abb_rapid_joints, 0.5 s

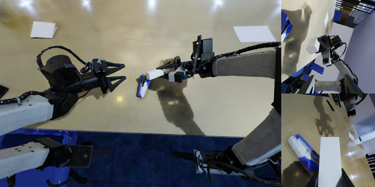R joints 13 112 57 4 -71 -100, 345 -67 110, -1 97 -25, 63 20 75, 31. L joints -21 77 25 40 42 -98, 288 81 187, 44 -89 -16, 33 -1 94, 49. Camera 38 -5 556, 41 4 -91, 4 -100 -2
T_ROB_R: MoveAbsJ [13.2,111.9,57.4,4.0,-71.2,-99.6], vmax, fine, tool0;
T_ROB_R: g_MoveTo 31.1;
T_ROB_L: MoveAbsJ [-20.8,77.1,24.7,39.6,42.4,-98.2], vmax, fine, tool0;
T_ROB_L: g_MoveTo 48.8;

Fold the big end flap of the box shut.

T_ROB_R: MoveAbsJ [12.0,115.2,70.3,-37.1,-58.3,-106.1], vmax, fine, tool0;
T_ROB_R: g_MoveTo 20.2;
T_ROB_L: MoveAbsJ [-20.7,76.9,24.7,39.5,42.6,-98.0], vmax, fine, tool0;
T_ROB_L: g_MoveTo 49.6;
